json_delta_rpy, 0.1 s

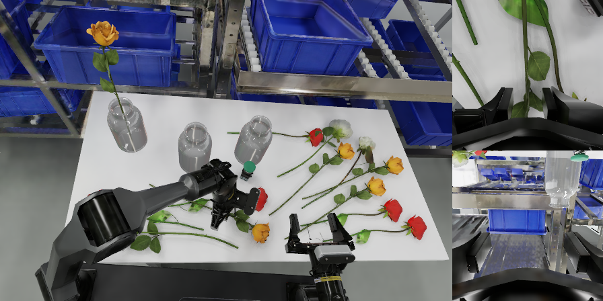R 182 -280 198, 99 9 -10, -10 99 -2, 86. L 225 -76 62, -6 -21 -97, 95 -30 0, 33. Camera -2 15 845, 48 -9 -88, 5 -99 13

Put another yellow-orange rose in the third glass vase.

{"left": {"position": {"x": -0.2, "y": -1.4, "z": -5.0}, "grip": 0.40}}
